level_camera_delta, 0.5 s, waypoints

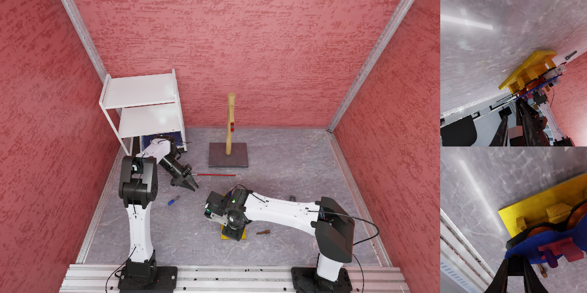R 59 817 261, 1 100 1, 38 -2 92, 17. L -102 807 434, 67 62 -40, 73 -44 52, 16. Camera 901, 1 77 63, 100 -1 0

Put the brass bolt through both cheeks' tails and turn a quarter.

R497500500499456499487 L500500500500500500499
